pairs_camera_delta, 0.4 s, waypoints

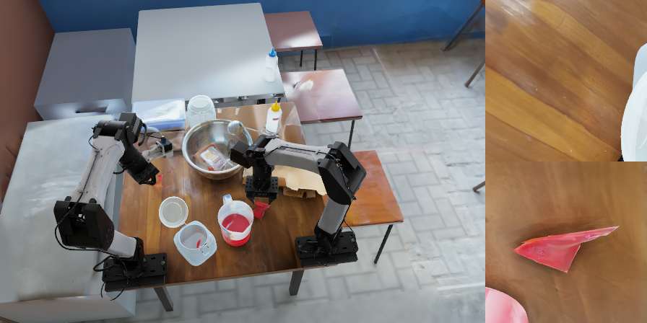R 63 131 1141, 3 70 71, 100 4 -8, 49. L -276 63 1052, 25 56 79, 66 49 -56, 0. Camera 1111, 0 -56 -83

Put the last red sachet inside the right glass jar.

R: position x=-7 y=+1 z=+6 rotation rx=+10.2 ry=+19.3 rz=+25.2 grip=+10 | L: position x=+0 y=+0 z=+0 rotation rx=+0.0 ry=+0.1 rz=+0.1
